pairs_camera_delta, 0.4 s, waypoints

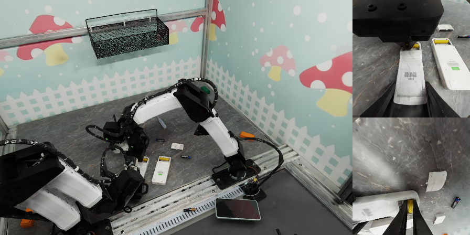R -153 172 959, 6 66 75, 17 -75 64, 9. L -160 246 887, 13 -8 99, 99 11 -12, 52. Camera 759, -1 -78 -63

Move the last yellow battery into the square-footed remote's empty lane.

R: position x=-9 y=-35 z=-29 rotation rx=-9.6 ry=-2.0 rz=+1.4 grip=-9 | L: position x=+0 y=-1 z=+0 rotation rx=+0.2 ry=-0.1 rz=-0.4 grip=-40
